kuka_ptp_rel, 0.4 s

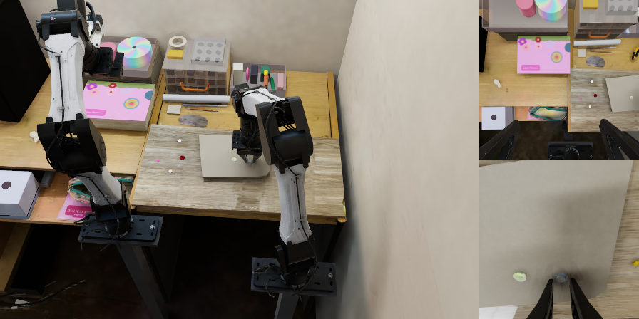R joints 21 117 82 -56 0 20, 312 -36 34, -1 -1 -100, 21 -98 1, 21. L joints 14 78 98 -84 6 12, 258 343 315, 44 11 -89, 22 -98 -1, 95. Camera -445 -221 1056, 58 17 -80, 28 -96 0

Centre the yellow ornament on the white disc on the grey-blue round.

R: PTP_REL {A1 -11.44, A2 -3.67, A3 -2.72, A4 -0.86, A5 -0.02, A6 -11.28}
R: GRIP(22.2)
